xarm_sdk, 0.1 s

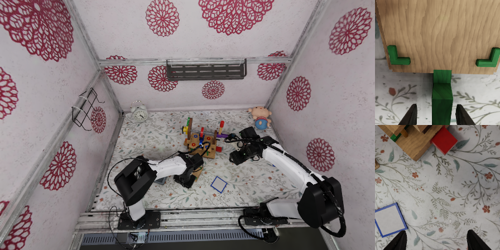R 263 -196 134, 27 22 -94, 50 -87 -6, 61. L 173 83 24, 0 3 -100, -51 -86 -2, 41. Camera -133 65 891, 64 -1 -77, -3 -100 -1
right.set_servo_cartesian([263.2, -195.9, 134.1, -176.4, -19.7, 28.7])
right.set_gripper_position(527)
left.set_servo_cartesian([173.3, 82.7, 23.5, -178.6, 0.6, -30.4])
left.set_gripper_position(352)

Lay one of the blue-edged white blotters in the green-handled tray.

right.set_servo_cartesian([263.0, -196.0, 134.0, -176.4, -19.7, 28.7])
right.set_gripper_position(517)
left.set_servo_cartesian([174.9, 77.9, 24.6, -179.4, 0.2, -30.4])
left.set_gripper_position(353)
